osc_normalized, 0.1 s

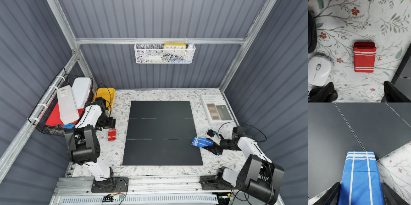R 204 -275 80, 35 61 -71, 86 -51 -2, 61. L 307 363 94, 0 4 -100, 12 -99 -4, 78. Camera -113 67 887, 63 -2 -78, -2 -100 1

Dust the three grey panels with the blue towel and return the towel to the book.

[0.076, -0.047, 0.008, 0.008, -0.007, -0.084, -0.22, 0.000, 0.000, 0.000, 0.000, 0.000, 0.000, -0.75]
